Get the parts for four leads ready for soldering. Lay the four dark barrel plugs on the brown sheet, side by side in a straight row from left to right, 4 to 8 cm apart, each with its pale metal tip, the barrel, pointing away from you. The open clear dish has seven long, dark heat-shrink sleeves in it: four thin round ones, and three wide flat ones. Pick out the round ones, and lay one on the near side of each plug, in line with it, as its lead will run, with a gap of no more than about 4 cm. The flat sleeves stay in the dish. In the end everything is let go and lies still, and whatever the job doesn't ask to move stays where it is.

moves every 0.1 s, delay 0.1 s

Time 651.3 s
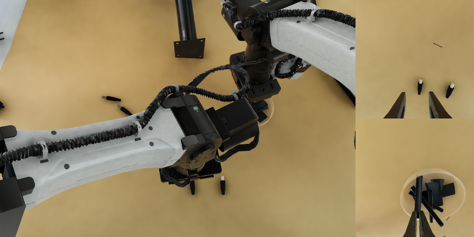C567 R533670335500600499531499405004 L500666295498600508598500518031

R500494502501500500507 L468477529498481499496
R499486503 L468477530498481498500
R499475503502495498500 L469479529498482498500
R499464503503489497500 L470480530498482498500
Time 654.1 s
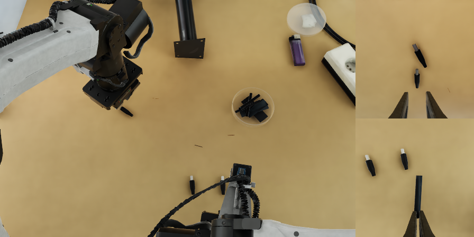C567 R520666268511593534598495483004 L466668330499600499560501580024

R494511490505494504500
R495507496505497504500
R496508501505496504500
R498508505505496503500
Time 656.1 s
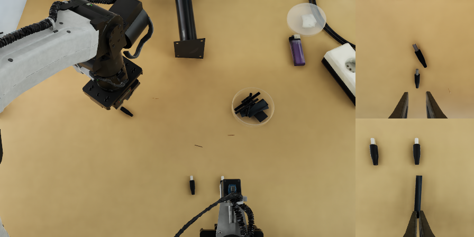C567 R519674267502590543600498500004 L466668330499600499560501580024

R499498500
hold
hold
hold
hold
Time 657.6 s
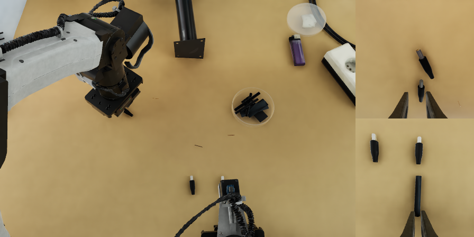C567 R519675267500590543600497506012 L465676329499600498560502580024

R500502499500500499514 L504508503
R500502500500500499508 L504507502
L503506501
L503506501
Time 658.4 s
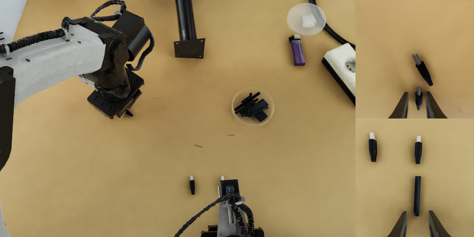C567 R519675267501590543600496506029 L466678330499600499560502580024

R494462506498509506500
R500458515497513504500 L502500501500499500482
R508460523496516501500 L501500501500499500482
R517467529495518499500 L501500500500499500492
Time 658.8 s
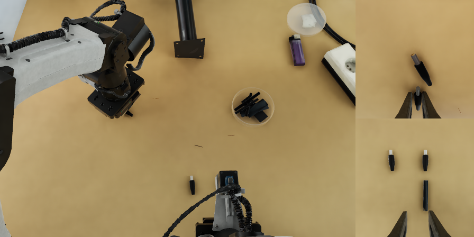C567 R516667270497590543600503500029 L466678330499600499560501580011

R519471529494517499500
R518475529493515499500
R516476529493514500500
R514479530493513501500 L501493502
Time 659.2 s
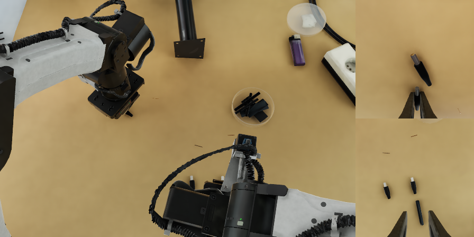C567 R520660282506591541598502479029 L466678330499600499560501580008

R514482531493512501500 L502485504501500499500
R514486531492512501500 L502477504
R513490531492512501500 L501470501
R511493531492512501495 L498467496499500501500
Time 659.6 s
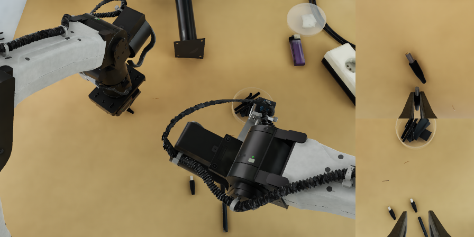C567 R524655296511592537593504463029 L467676332500600500559500581008

R510494531492512501495 L496465493
R509495531492512502500 L496470493
R509495532492512503500 L497474494
R510496531493512503500 L498476496
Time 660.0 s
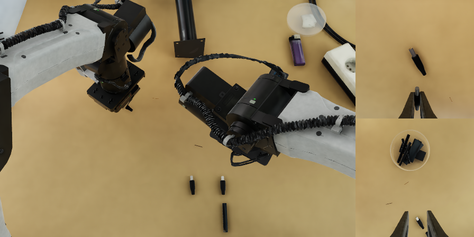C567 R528654308516594531586502449025 L466673331498600497559503581008

R509497532493512504500 L499476498
R509499531493513504500 L500476499502501498500
R509500532493513504500 L501479501502501498500
R509501531493514505500 L501486501
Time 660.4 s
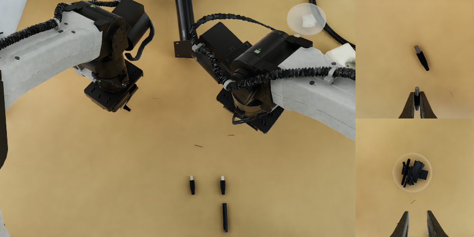C567 R532654321518595525577502436025 L466669330499600498559503581008

R508502530493514505500 L499496499
R505501518494510504500 L498502498
R504502514494510504500 L499503499
R504503511494510504500 L500503499
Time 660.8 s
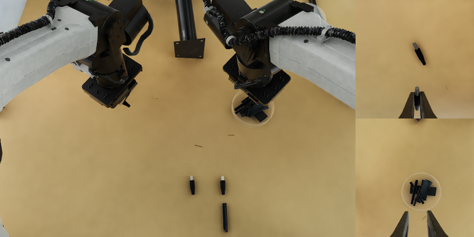C567 R535656333519596520569501428025 L466666330499600499559501581008

R503503514495511505500 L500503499
R503503509496509504500 L500503500
R503505502496509504495 L500503500
R500506497495508504495 L500503500
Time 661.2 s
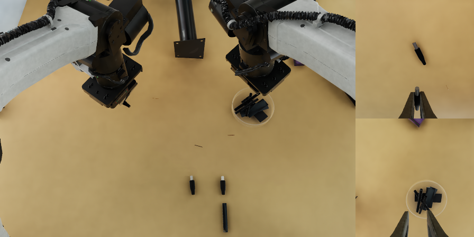C567 R536658338520596518564501423024 L466666330499600499560502580008

R500508496495508504500 L500503500
R500509496496508504500 L500503500
R501509496496508504500 L500503500
R501510496496508504500 L500503500
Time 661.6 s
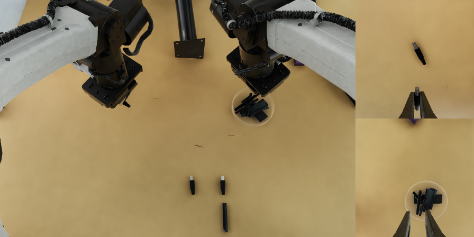C567 R537660337520597515561500421020 L466666330499600499560501580008

R501512496496508504500 L500503500
R501511496496507503500 L500503499
R500509496497505503500 L500502500
R499507496497504503500 L500503500
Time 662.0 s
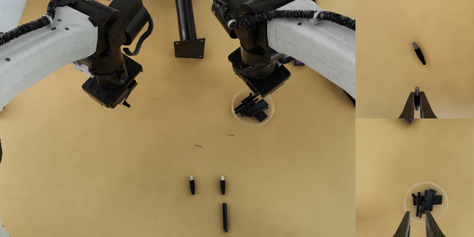C567 R537661337520597513558500418020 L466666330499600499560501580008

R499507496497504503500 L500502500
R498506497497504503500 L500502500
R498506497497504503500 L500502500
R499505497498503503500 L500502500
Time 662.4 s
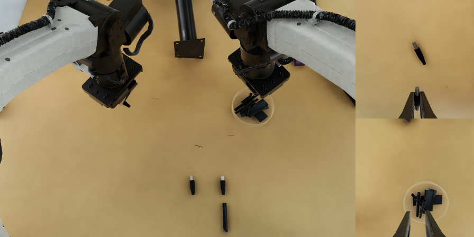C567 R537662337519597512557499418020 L466666330499600499560501580008

R499503498499502502500 L500502500
L500502500
L500502500
L500502500
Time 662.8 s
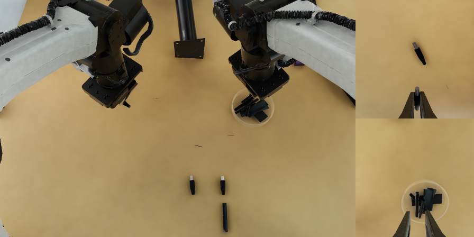C567 R537663336518598510555499416020 L466666330499600498560502580008

hold
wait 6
R503503501499500501492 L503500495501506500500
R506507503498501503492 L506500490501512500500
R506512503498501504500 L511499480501517500500
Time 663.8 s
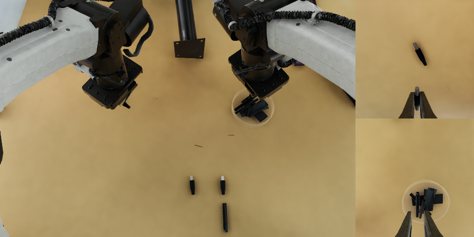C567 R537664336517598510554499416015 L466668329499600498561503579008

R504516503497501505500 L518494474502520499500
R500519502497499505500 L522489471503521498500
R498521502497499505500 L523483472505521497500
R498520502497498504500 L523480473506521496500
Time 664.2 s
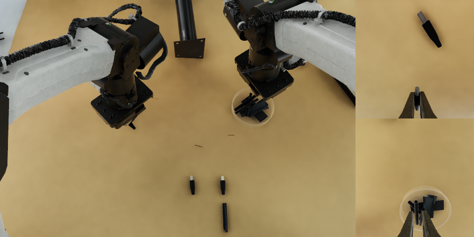C567 R539667337514599508551500414013 L471672320496600494575507566008

R499517502498498502500 L522482473505521496500
R498511502 L521485472504521496500
R498507501 L521487472504521496500
R498505501 L521488471504520496500
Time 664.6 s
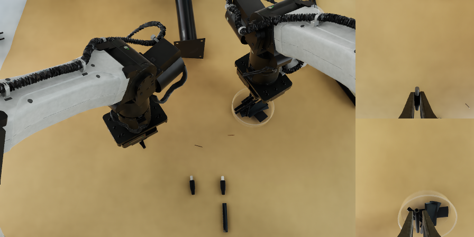C567 R539671337512599507551500414013 L477671309496600495587506549008

R499505500 L522488471504520495500
R499505499 L522490471504520495500
R499505499 L522491471504520495500
R499505499 L521494474504519495500
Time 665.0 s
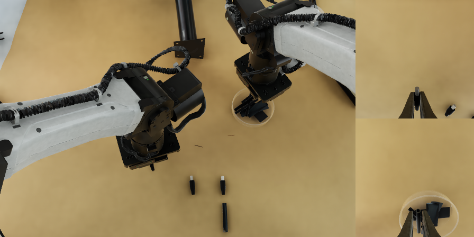C567 R539672338511599507551500414013 L483672298495600496595506530008

R500503499 L519494478503517495500
R500502499 L517494484503514495500
L512491492503509495500
L509495495503509495500
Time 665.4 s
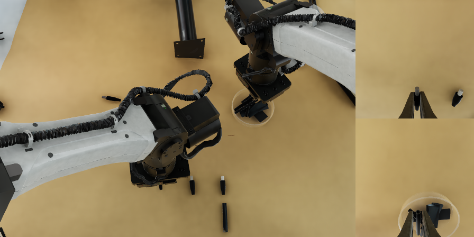C567 R539672338511599507553500415013 L488674291495600497599505514008

L507498496503510496500
L507500496502510496500
L508499497502510496500
L507500498502509496500
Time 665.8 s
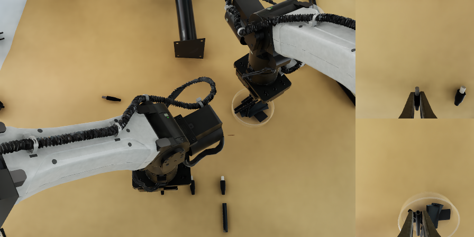C567 R539672338511599506553499415013 L489675289496600497600504506008

L506501499502507497500
L505503499502505498500
L505503500502503498500
L504502500501502498500
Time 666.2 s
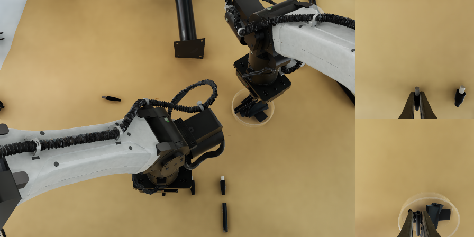C567 R539672338511599506553499415013 L489677289498600498600502502008

L503501500
L502500500
hold
hold
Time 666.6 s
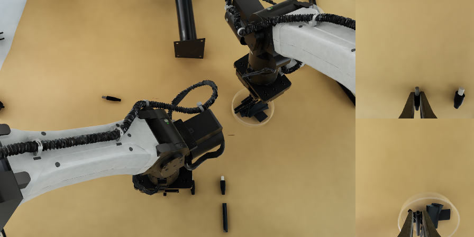C567 R539672338511599506553499415013 L490677289498600499600502501008

hold
L502499499
L501499499
hold
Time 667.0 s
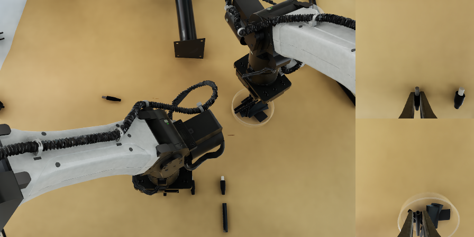C567 R539672338511599506553499415013 L490677289499600499600501500008

hold
hold
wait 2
R500500500500500500487
R500500500500500500487 L501500500
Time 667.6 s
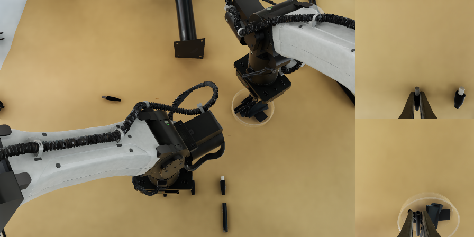C567 R539672338511599506553499415009 L490678289499600499600501500008

L501500500500500500510
L500500501500500500510
L500500501500500500507
hold
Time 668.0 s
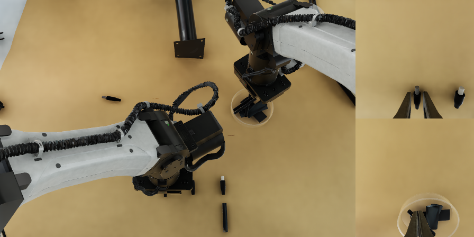C567 R539673337511599506553499415002 L490678289499600499600501500017

hold
hold
L500500501500500500514
L500500501500500500514
L500500501500500500508
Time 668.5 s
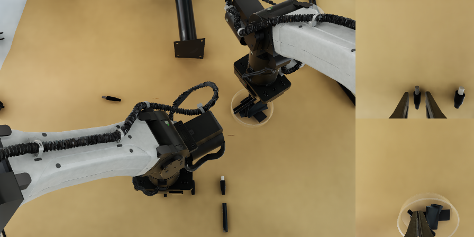C567 R539673337511599506553499415003 L490678289499600499600501500027

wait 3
R499492502 L503492501501500499500
R498485504501500501498 L506484503
R497474503501495502498 L505472503501493498500
R496463501500491503498 L503462503501486498500
